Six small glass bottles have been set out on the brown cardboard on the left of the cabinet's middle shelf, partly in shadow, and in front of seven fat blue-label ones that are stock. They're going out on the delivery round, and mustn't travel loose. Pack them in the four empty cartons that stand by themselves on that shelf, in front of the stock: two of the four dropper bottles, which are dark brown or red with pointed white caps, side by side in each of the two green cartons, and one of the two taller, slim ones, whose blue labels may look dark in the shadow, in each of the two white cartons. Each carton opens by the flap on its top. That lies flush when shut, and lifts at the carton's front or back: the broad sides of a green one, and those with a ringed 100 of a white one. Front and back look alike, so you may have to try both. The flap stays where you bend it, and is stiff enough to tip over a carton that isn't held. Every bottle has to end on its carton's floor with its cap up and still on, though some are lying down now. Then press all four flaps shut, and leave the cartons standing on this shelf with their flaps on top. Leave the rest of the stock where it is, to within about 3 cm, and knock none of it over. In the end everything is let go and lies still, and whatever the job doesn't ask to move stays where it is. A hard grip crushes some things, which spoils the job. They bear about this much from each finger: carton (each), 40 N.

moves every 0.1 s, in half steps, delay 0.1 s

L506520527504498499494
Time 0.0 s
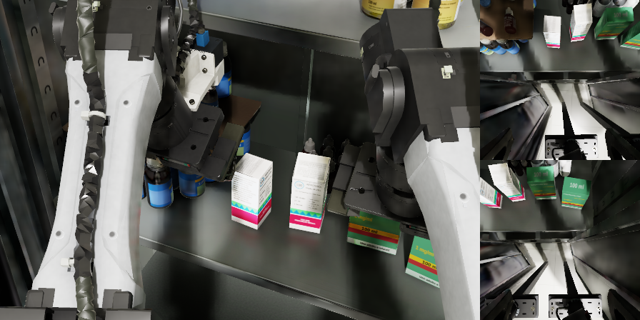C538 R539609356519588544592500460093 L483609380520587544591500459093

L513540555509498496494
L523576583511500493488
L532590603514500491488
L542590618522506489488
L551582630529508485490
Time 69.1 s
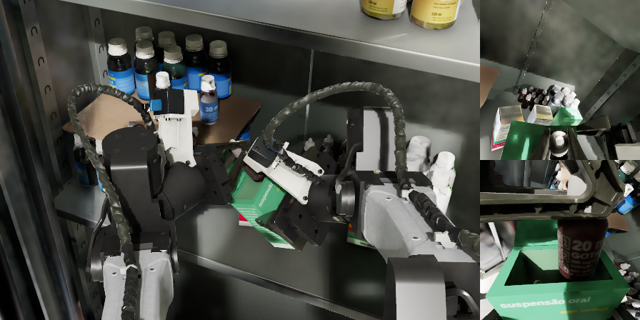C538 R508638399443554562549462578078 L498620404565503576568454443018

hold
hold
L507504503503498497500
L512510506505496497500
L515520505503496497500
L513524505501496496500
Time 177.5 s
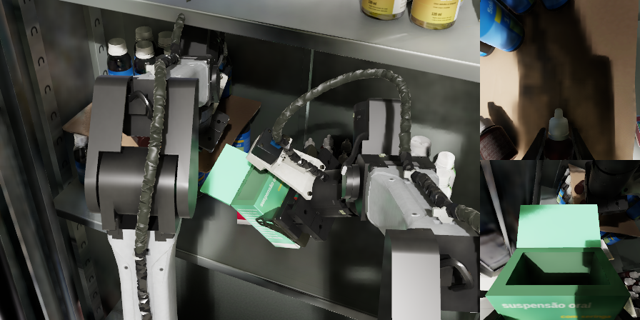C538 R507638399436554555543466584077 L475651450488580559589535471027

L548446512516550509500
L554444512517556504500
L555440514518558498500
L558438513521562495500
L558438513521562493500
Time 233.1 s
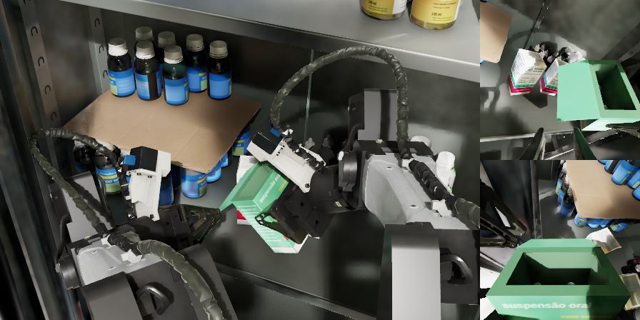C538 R508639399440561552551479583076 L488646398573522565564445447030

L529516547500494502500
L506494536499496502500
L487482515494498501500
L466462512
L461454511
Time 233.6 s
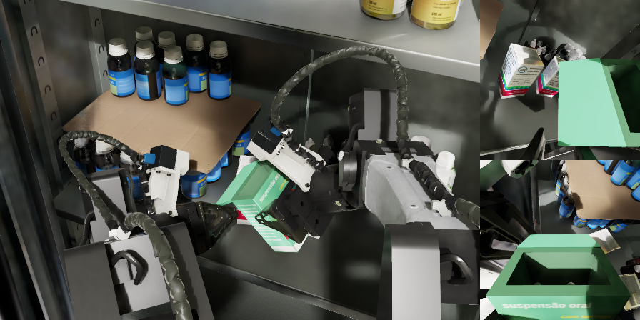C538 R508638400440560553551478583076 L492647402574523563563442448030

R499504496 L470448511501498504500
R499504494 L480448511499498502500
R499504494 L504450518499496502500
L522450524499494502500
L541462509498494500500
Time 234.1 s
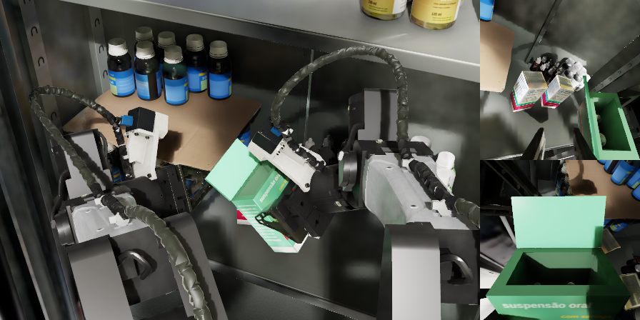C538 R508639399440561552551479583076 L487635407572523565564444448030

L549466497500494502500
L543478492505492503500
L539494491505492503500
L529520493500492502500
L523534495499492502500
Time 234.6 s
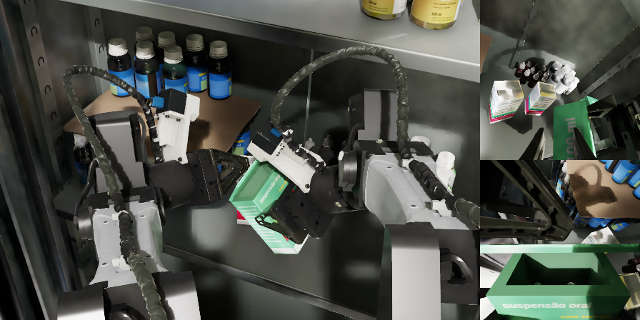C538 R508639399440561552551479584076 L497628404574522564563445445030

L512530499499492502500
L504524501499494504500
R501496504 L473502490499494504500
R501496504 L448486477499494504500
R501496504 L455486475
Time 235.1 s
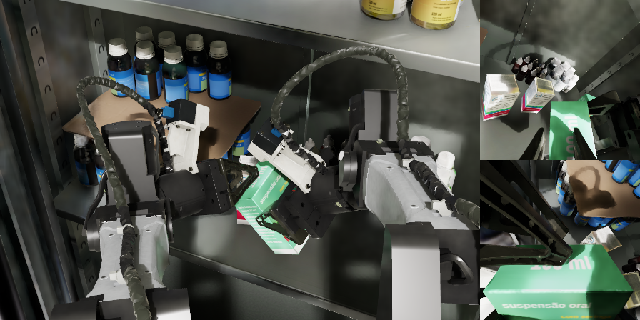C538 R508639399440561552551480583076 L498631403573523565564444448030

R499496502 L481486480
R499496502 L509502484501508504500
R500496502 L508508490499506502500
R500498502 L505504495
L503502497
